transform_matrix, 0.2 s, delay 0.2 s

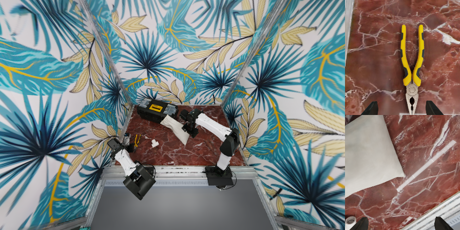R 247 -81 179, -1 -1 -100, -71 -70 2, 74. L 185 409 95, 58 4 -81, 2 -100 -4, 52. Camera -120 59 891, 62 0 -78, 0 -100 0
right matrix: 0.703 -0.711 -0.011 0.247 -0.711 -0.703 -0.013 -0.081 0.002 0.017 -1.000 0.179; gripper: 0.074
left matrix: 0.813 0.022 0.582 0.185 -0.003 -0.999 0.042 0.409 0.583 -0.036 -0.812 0.095; gripper: 0.052

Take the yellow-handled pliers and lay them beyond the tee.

right matrix: 0.702 -0.712 -0.011 0.247 -0.712 -0.702 -0.013 -0.081 0.002 0.017 -1.000 0.179
left matrix: 0.841 -0.001 0.541 0.174 0.009 -1.000 -0.016 0.396 0.541 0.019 -0.841 0.100
